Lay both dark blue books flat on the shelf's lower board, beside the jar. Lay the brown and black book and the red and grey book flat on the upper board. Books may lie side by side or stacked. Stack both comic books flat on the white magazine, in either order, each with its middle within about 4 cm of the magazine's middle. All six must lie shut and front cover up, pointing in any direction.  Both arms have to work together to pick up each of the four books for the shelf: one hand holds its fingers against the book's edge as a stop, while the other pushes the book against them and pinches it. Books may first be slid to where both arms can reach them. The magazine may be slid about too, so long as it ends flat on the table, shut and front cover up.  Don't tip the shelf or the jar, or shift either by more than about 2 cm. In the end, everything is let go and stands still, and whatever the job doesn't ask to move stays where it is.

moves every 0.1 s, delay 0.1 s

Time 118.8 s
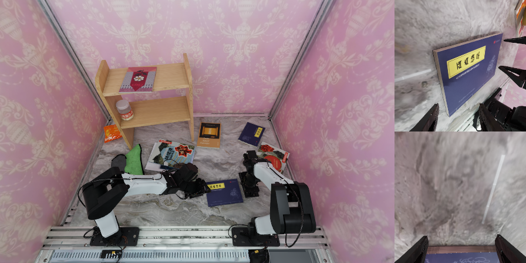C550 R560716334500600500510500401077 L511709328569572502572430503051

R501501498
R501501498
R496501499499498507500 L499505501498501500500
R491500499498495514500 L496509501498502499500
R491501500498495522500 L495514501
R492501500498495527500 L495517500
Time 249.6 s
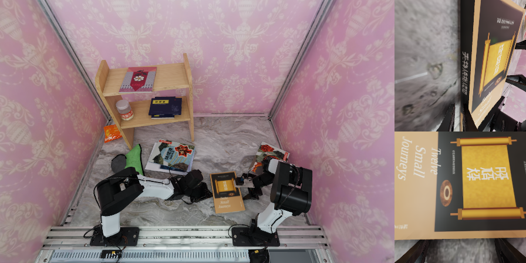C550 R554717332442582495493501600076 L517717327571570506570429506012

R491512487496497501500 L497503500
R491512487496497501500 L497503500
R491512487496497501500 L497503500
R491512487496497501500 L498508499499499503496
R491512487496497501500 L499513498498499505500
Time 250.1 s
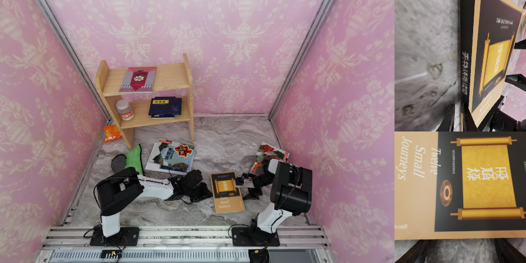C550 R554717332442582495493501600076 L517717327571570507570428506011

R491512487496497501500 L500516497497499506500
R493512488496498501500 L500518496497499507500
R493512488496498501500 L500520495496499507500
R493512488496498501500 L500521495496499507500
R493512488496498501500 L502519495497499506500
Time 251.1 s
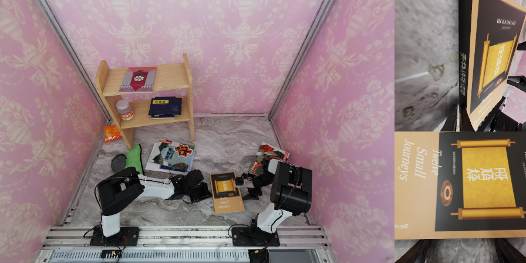C550 R554717332442581495493501600076 L517718327570571506571430507006

R493512488496498501500 L511510497
R493512488496498501500 L511510497
R493512488496497501500 L511510497
R493512488496497501500 L511510497
R493512488496497501500 L511510497
R493512488496498501500 L511510497
R493512488496498501500 L511510497
R493512488496497501500 L511510497
R493512488496497501500 L511510497
R493512488496498501500 L511510497
R493512488496498501500 L511510497
R493512488496498501500 L511510497
R493512488496497501500 L511510497
R493512488496497501500 L518492500502501493500
R493512488496498501500 L524474502505502486500
R493512488496498501500 L541446505509503477500
R493512488496497501500 L557419509513504467500
R493512488496497501500 L561407507516508463511
R493512488496497501500 L566394504520511457511
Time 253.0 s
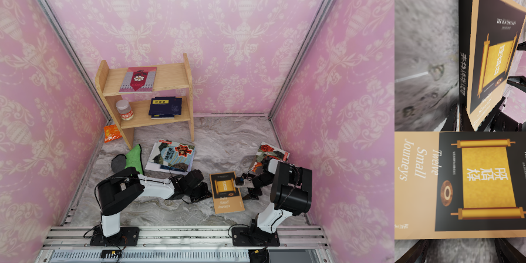C550 R554717332443582495493501600076 L517718327570571506571430507008

R492512487496498501500 L564391505526515456520
R488512487496498503500 L561389505531518456514
R486512487496498504500 L556394504539524458519
R482511487496497506500 L551399502545528460513
R481511486496497507500 L546412503548531463514
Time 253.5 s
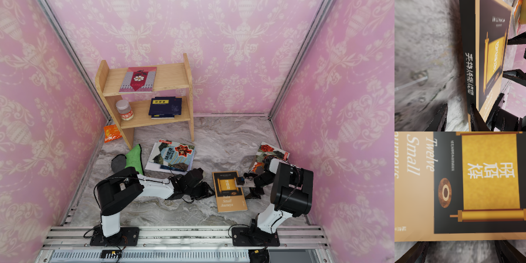C550 R557717333448585495493501600076 L518715329574566508567426489035

R480511486496497508500 L543426503548533467508
R480511486496497508500 L544425506549534469511
R480511486496497508500 L545426509550535471507
R482511487496497507500 L537439510549535476509
R492512489496497502500 L514474511544530490506
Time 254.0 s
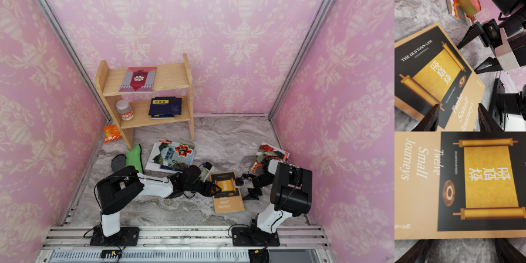C550 R553717332441581494493502600076 L529699331590542505535434433050

R497512491496498499500 L500502509535528498509
R498512491496498499500 L496511509530527500506
R498512491496498498500 L495514508522530500507
R498512491496497498500 L495516506517533500500
R499512491496498498500 L496517507513532500505
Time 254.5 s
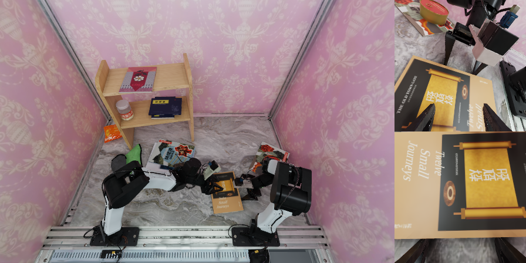C550 R552717331440580494492502600076 L529704336590542491508462408062

R499512491496498498500 L497517507510530500500
R500512491496498498500 L496511504510524500500
R500512491496498498500 L496503502510519499500
R500512491496498498500 L490499495508517498508
R500512491496498498500 L487497491506516497508
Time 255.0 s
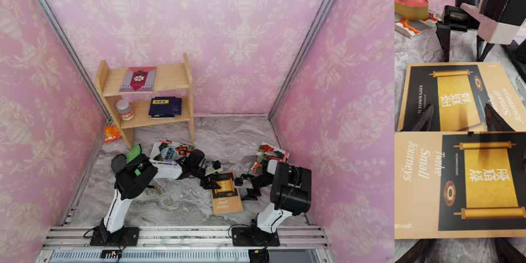C550 R552717331440580494492502600076 L529709340586545475484477404068

R500512491496498498500 L483493482499520496509
R500512491496498498500 L480489475492524494505
R500512491496498498500 L481486479487520496505
R500512491496498498500 L482487486485515499500
R500512491496498498500 L486484490483508503500
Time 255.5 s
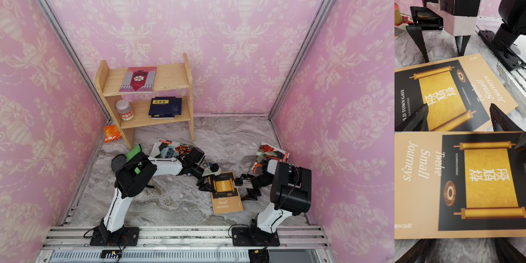C550 R552717331440580494492502600076 L524707335580541457463476410078

R500512491496498498500 L490479493483503504500
R500512491496498498500 L494485492482497507496
R500512491496498498500 L496492492481493511500
R500512491496498498500 L499489494478488513500
R500512491496498498500 L501485497477485514500
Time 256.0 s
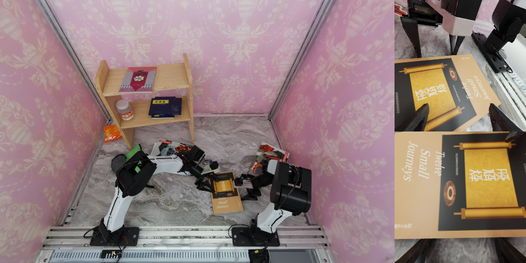C550 R552717331440580494492502600076 L523706333578541452470458415075

R500512491496498498500 L505480500475482513500
R500512491496498498500 L510472504475479512500
R500512491496498498500 L514467509471472511494
R500512491496498498500 L516465514467466510494
R500512491496498498500 L517465517461459509492
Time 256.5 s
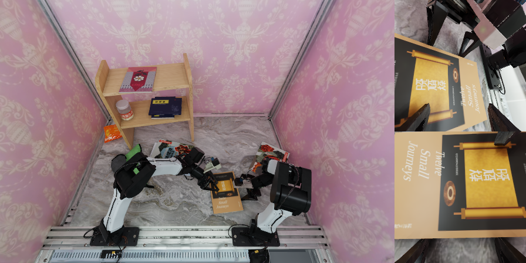C550 R552717331440580494492502600076 L525705334582542461503429430070

R500512491496498498500 L518465521456453507495
R500512491496498498500 L515468521457452503490
R500512491496498498500 L511469520460452499493
R500512491496498498500 L507471517470459495488
R500512491496498498500 L505472514479466493491
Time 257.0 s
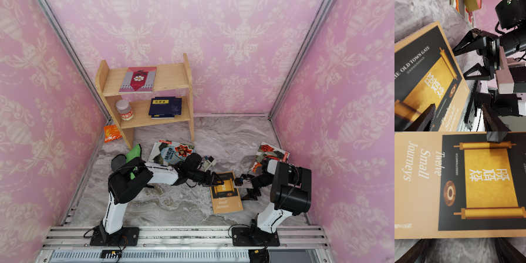C550 R552717331440580494492502600076 L529704337591541489539409483055

R500512491496498498500 L502478511489474491460
R500512491496498498500 L499485508495480491460
R500512491496498498500 L496491504498485492466
R500512491496498498500 L494494503499489492486
R500512491496498498500 L495496501500493495500
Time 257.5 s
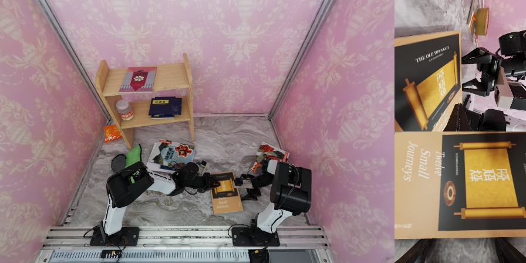C550 R552717331440580494492502600076 L527706337593537507537407502000

R500512491496498498500 L496500500499497498500
R500512491496498498500 L498503500499498501500
R500512491496498498500 L498505500498499502500
R500512491496498498500 L497507499498499503500
R500512491496498498500 L496509499497499503500
R500512491496498498500 L496509499497499503500
R500512491496498498500 L496509499497500503500
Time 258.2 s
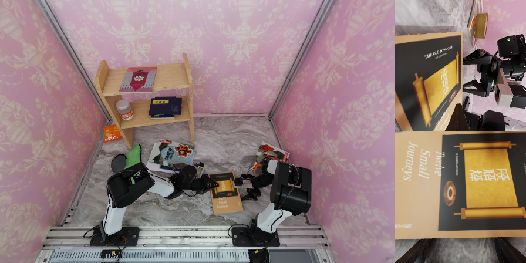C550 R552717331440580494492502600076 L526707336593537509536407504000

R500512491496498498500 L497507499497500503500
R500512491496498498500 L497506499498500503500
R500512491496498498500 L497505500498499502500
R500512491496498498500 L498505500
R500512491496498498500 L498504500
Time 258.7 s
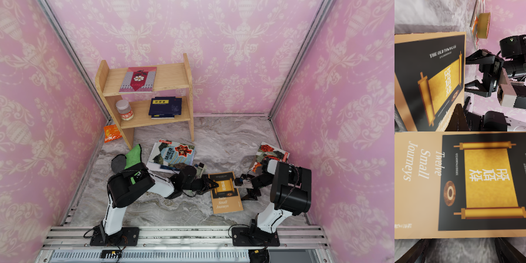C550 R552717331440580494492502600076 L526708336592538509537407505000

R500512491496498498500 L498504500
R500512491496498498500 L498503500
R500512491496498498500 L498504500
R500512491496498498500 L498504499
R500512491496498498500 L498503500
R500512491496498498500 L498503500
R500512491496498498500 L498503500
R500512491496498498500 L498503500
R500512491496498498500 L498503500
R500512491496498498500 L488506496506508507514
R500512491496498498500 L478509493514516512508
R500512491496498498500 L465509488525525517517
R500512491496498498500 L457502487532531518510
R500512491496498498500 L459488494537532516522
R500512491496498497500 L462487498538531517515
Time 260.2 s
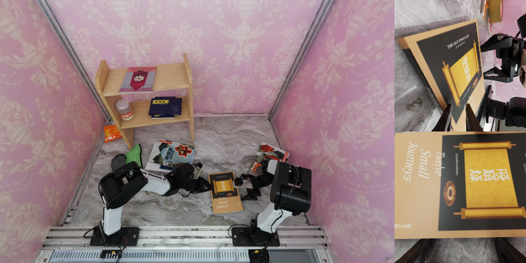C550 R552717331440579494492502600076 L515711334585553501551419471026

R500512491496498497500 L472489497535529515517
R500512491496498497500 L482489495532527513510
R500512491496498497500 L489496497530526513515
R500512491496498497500 L490503500529524514510
R500512491496498497500 L494504503530525514516
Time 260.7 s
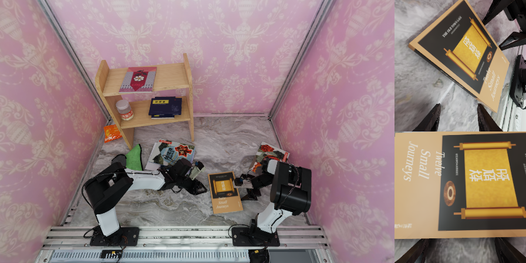C550 R552717331440579494492502600076 L507712334573568498548447430051

R500512491496498497500 L497503503531526514511
R500512491496498497500 L500503504532526515517
R500512491496498497500 L500506505531526515512
R500512491496498497500 L501507505530524515517
R500512491496498497500 L502506505528522514511
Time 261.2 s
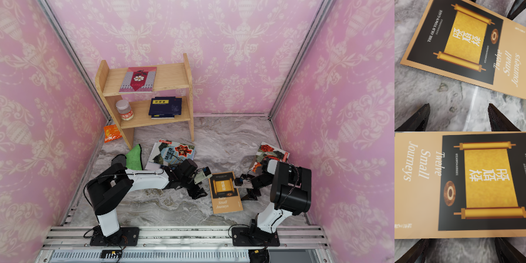C550 R552717331440579494492502600076 L507714334561579505529484406078

R500512491496498497500 L503511502520516509508
R500512491496498497500 L503516500512510505500
R500512491496498497500 L499521499505505504500
R500512491496498497500 L495522498501502504500
R500512491496498497500 L489525494498501507500
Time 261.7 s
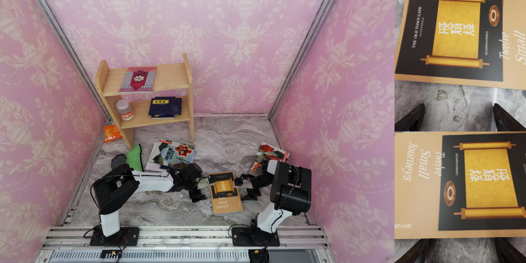C550 R552717331440579494492502600076 L509718335558581511516501401085

R500512491496498497500 L483530491497501510500
R500512491496498497500 L483527492496500511500
R500512491496498497500 L483524493496499512500
R500512491496498497500 L489521493495499510500
R500512491496498497500 L495517494495498508500
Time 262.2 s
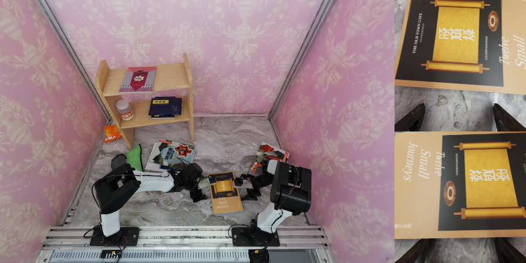C550 R552717331440579494492502600076 L510718335559580510516501401085

R500512491496498497500 L498516495495498507500
R500512491496498497500 L500515494496499506500
R500512491496498497500 L501515494496499506500
R500512491496498497500 L502514494496499505500
R500512491496498497500 L503515494496499505500
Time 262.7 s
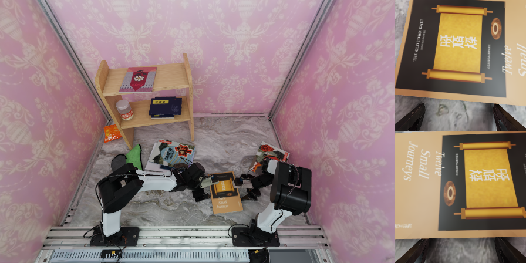C550 R552717331440579494492502600076 L513718335559580511517501401085

R500512491496498497500 L505515494496499504500
R500512491496498497500 L508515494496499502500
R500512491496498497500 L510516494497499501500
R500512491496498497500 L511515494497499500500
R500512491496498497500 L513515494497499499500
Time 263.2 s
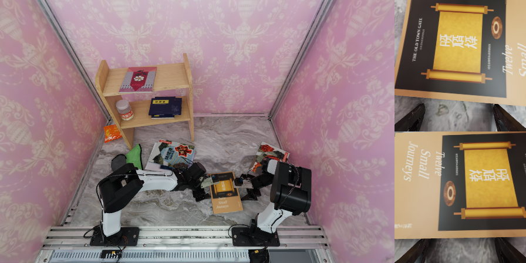C550 R552717332440580494492502600076 L513718335557581511517501401085

R500512491496498497500 L513515494497499499500
R500512491496498497500 L513515494497499499500
R500512491496498497500 L513515494497499499500
R500512491496498497500 L513515494497499499500
R500512491496498497500 L513515494497499499500
R500512491496498497500 L513515494497499499500
R500512491496498497500 L513515494497499499500
R500512491496498497500 L513515494497499499500
R500512491496498497500 L513515494497499499500
R500512491496498497500 L513515494497499499500
R500512491496498497500 L513515494497499499500
R500512491496498497500 L513515494497499499500
R500512491496498497500 L513515494497499499500
R500512491496498497500 L500500500500500500500
R500512491496498497500
R500512491496498497500
R500512491496498497500
R500512491496498497500 L519495500499502492500
R500512491496498497500 L538489500499503485500
R500512491496498497500 L542480501500502480500
R500512491496498497500 L546471502500501476500
R500512491496498498500 L547464501499501472500
R499512490496498498500 L549458500498501467500
R499512490496498498500 L546457498496499465500
R497512490496498499500 L543455496493498463500
R497512489496498499500 L538460493491498464500
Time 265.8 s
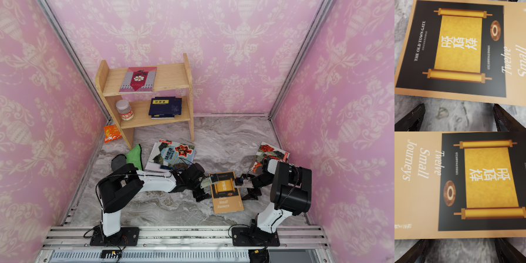C550 R553717332441581494492501600076 L514718336564575513520500402085

R496512489496498500500 L533464490489498467500
R495512489496498500500 L528473487487498471500
R495512489496498500500 L523482484485498476500
R494512488496498500500 L519488481483499479500
R494512488496498500500 L516493479481499482500
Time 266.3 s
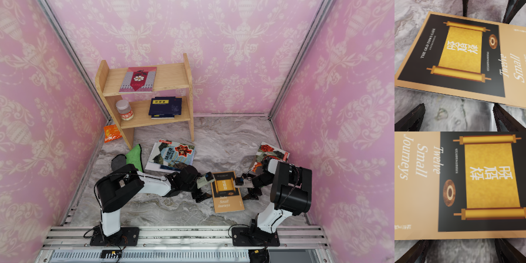C550 R553717332442581494492501600076 L514717336577563514525491404085

R494512488496498500500 L515495482481498483500
R494512488496498500500 L513497485481497485500
R494512488496498501500 L510501488482496488500
R494512488496498501500 L506506491482495491500
R493512488496498501500 L505509493485495495500
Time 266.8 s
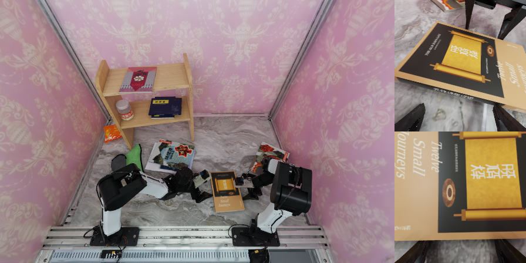C550 R553717332442581495493501600076 L514715336584552514528479406085

R493512488496498501500 L503511495488496499500
R493512488496498501500 L506509495491497500500
R493512488496497501500 L508505496493498501500
R493512488496498501500 L508506496493498501500
R493512488496498501500 L508506496493498501500
R493512488496497501500 L508505496493498501500
R493512488496498501500 L508506495493498501500
R493512488496498501500 L508506495493498501500
R493512488496497501500 L508506495493498501500
R493512488496498501500 L508505495493498501500
R493512488496498501500 L508506495493498501500
R493512488496498501500 L508505495493498501500
R493512488496498501500 L508505495493498501500
R493512488496497501500 L508505495493498501500
R493512488496498501500 L508505495493498501500
R493512488496498501500 L508505495493498501500
R493512488496498501500 L518494499496502497500
R493512488496498501500 L527483503499506493500
R493512488496498501500 L533474505502508490500
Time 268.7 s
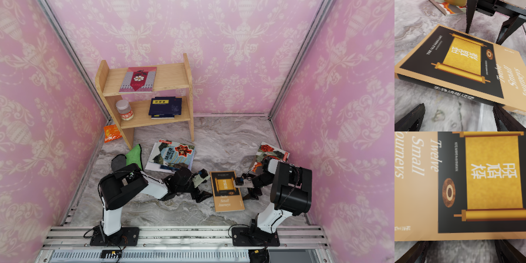C550 R553717332442581495493501600076 L515715336586550513528476407085

R493512488496497501500 L537466508506510487500
R492512488496497501500 L536468507507512487500
R491512487496497502500 L534470507508514488500
R490512487496498503500 L534472509509516489500
R489512487496498503500 L533474510510517490500
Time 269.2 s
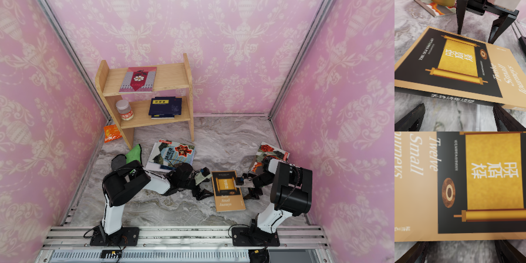C550 R554717332444583495493501600076 L517714336588548499513474404085

R489512487496498503500 L533475513511515491500
R489512487496497503500 L532477515511513491500
R489512487496497503500 L528478513510511492500
R488512487496497503500 L525480511509509492500
R487512486496496504500 L518485504508511493500
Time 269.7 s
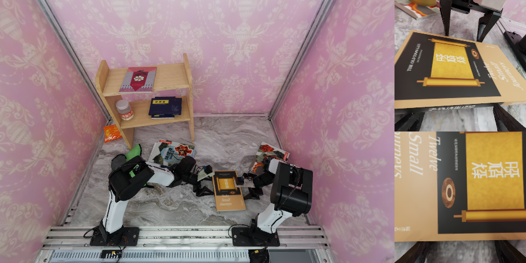C550 R555717333444583495494501600076 L520714337587546483496472404085

R487512486496496504500 L513489499507514493500
R487512486496496504500 L507491494506517493500
R487512486496496504500 L502494490504520494500
R488512486496496504500 L498495489502519495500
R488512486496496503500 L494497489499518496500
